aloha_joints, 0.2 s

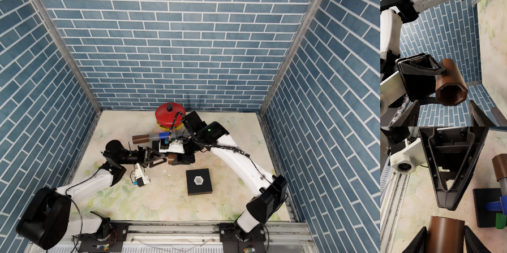R joints 40 93 98 -68 -32 -52, 230 -2 268, -4 64 -76, 99 13 6, 46. L joints -21 76 34 48 70 99, 232 45 262, -2 -100 2, 23 -3 -97, 60. Camera -108 -59 899, 63 -1 -78, 0 -100 2
[-0.366, 1.331, 0.589, 0.832, 1.224, 1.724, 0.65, 0.693, 1.627, 1.712, -1.190, -0.550, -0.901, 0.51]

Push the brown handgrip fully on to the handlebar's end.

[-0.391, 1.353, 0.578, 0.876, 1.188, 1.730, 0.66, 0.693, 1.628, 1.712, -1.190, -0.550, -0.901, 0.00]
